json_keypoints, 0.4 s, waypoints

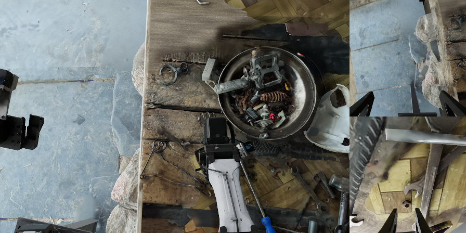R 280 -163 25, -1 0 -100, -81 -59 1, 25. L 279 277 307, 46 1 -89, -1 -100 -2, 95. Camera 186 -79 1068, 20 4 -98, 19 -98 0
{"right": {"points": [281.8, -162.7, 144.9, 298.3, -149.9, 24.6, 261.8, -176.6, 25.3]}, "left": {"points": [223.8, 275.9, 414.1, 278.1, 219.6, 306.5, 279.6, 334.1, 308.4]}}

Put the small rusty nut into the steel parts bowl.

{"right": {"points": [284.2, -164.1, 124.9, 300.2, -152.0, 4.6, 264.6, -177.7, 5.3]}, "left": {"points": [223.7, 275.9, 414.1, 278.1, 219.6, 306.6, 279.6, 334.1, 308.5]}}
